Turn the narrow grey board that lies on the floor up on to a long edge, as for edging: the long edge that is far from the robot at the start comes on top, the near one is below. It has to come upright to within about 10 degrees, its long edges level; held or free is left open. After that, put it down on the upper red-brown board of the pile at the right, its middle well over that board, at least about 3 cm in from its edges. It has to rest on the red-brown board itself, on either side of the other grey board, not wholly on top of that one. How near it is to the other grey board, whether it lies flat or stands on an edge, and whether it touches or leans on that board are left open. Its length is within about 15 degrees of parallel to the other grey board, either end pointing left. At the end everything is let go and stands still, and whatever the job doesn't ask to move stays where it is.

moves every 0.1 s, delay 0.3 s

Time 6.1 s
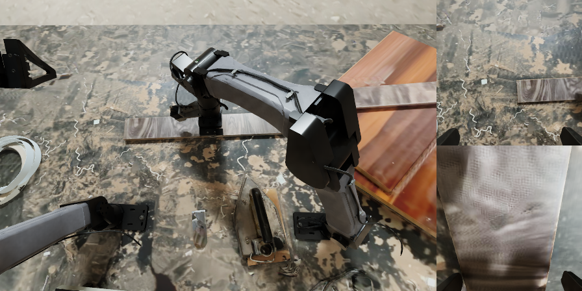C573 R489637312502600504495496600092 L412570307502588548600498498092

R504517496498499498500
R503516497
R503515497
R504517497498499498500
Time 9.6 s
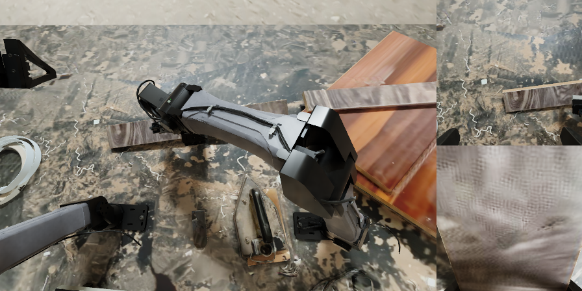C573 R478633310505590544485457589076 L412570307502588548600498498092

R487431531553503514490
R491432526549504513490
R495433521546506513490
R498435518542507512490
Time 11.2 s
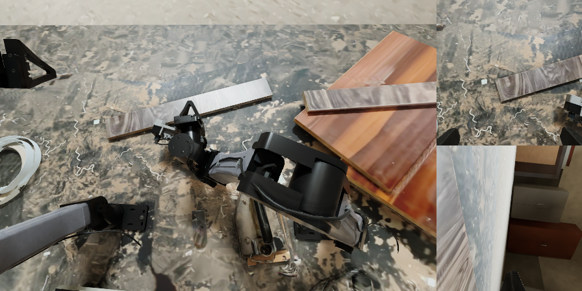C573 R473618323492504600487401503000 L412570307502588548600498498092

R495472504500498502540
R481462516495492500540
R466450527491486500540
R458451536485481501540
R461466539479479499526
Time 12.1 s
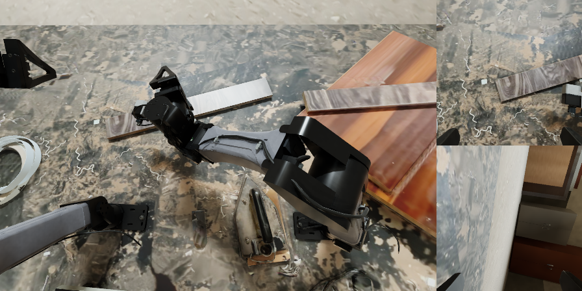C573 R459605337475521595480403516092 L412570307502588548600498498092

R505548488447481498500
R514556478442484498500
R522552467439488500500
R527542459438491503500
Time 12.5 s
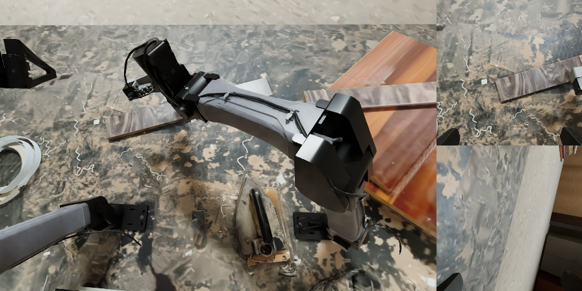C573 R455604344458551575473414544092 L412570307502588548600498498092

R530534452438495506500
R530530449438499507500
R524533453444501507500
R518536459451502507500
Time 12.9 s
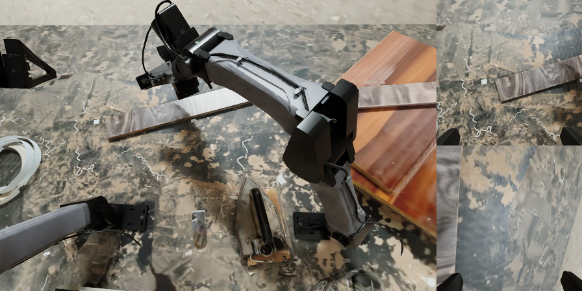C573 R462615340452580536469446578092 L412570307502588548600498498092

R509533467464502505500
R503525476476501505500
R499514483485501504500
R500509487489501503500
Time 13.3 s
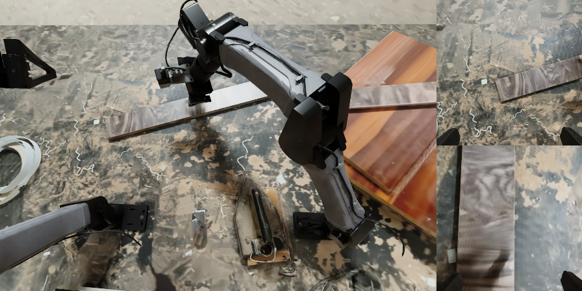C573 R469625331448585500473483595092 L412570307502588548600498498092

R499504492492501503500
R499503494493501503500
R500503494493501502500
R500503495494501502500
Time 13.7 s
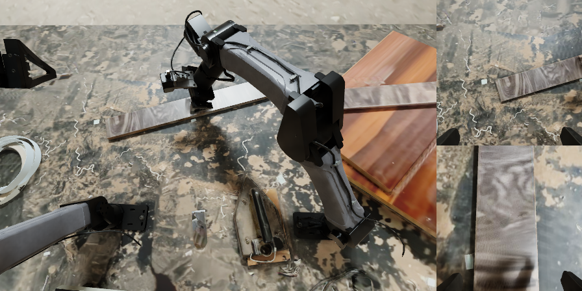C573 R469627328447585494473490596092 L412570307502588548600498498092

R500503495494501502500
R500503495494501502500
R500504495494501502500
R500503495494501502500
R500504495494501502500
R500503495494501502500
R500504495494501502500
R500503495494501502500
R500503495494501502500
R500503495494501502500
R500503495494501502500
R500503495494501502500
R501504495494501502500
R502505497496501501500
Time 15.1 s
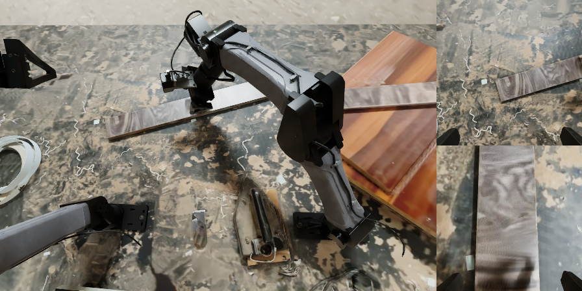C573 R469627328446584493473491596092 L412570307502588548600498498092

R502505498497500500500
R502503500
hold
hold
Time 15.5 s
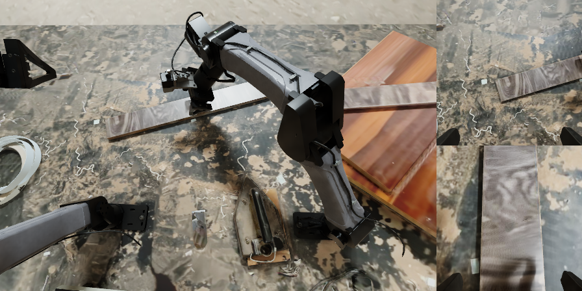C573 R469628327445583490474494596092 L412570307502588548600498498092

hold
hold
R500503503
R499504504
R498504504
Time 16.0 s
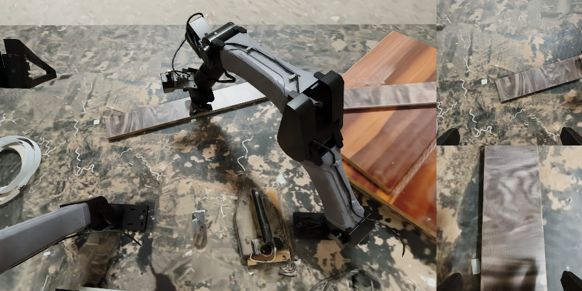C573 R469628327445583490474495596092 L412570307502588548600498498092

R498504503
R498503503
R498502502
R498504502
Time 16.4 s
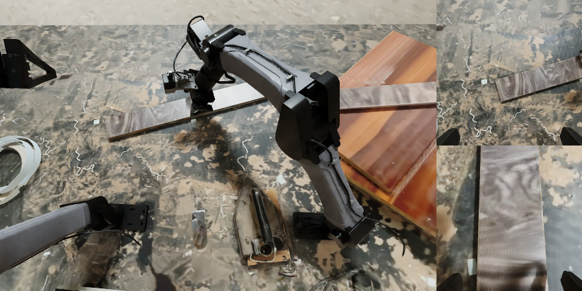C573 R469631327446583489474496597092 L412570307502588548600498498092

R498507502
R498508502
R499512502
R499513501
R499513501
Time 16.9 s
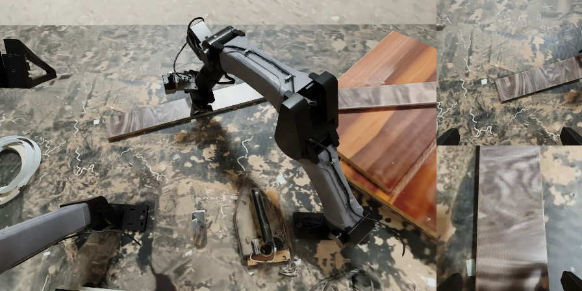C573 R469632328446583489474496597092 L412570307502588548600498498092

R498512502
R497512503
R498511503
R498513502
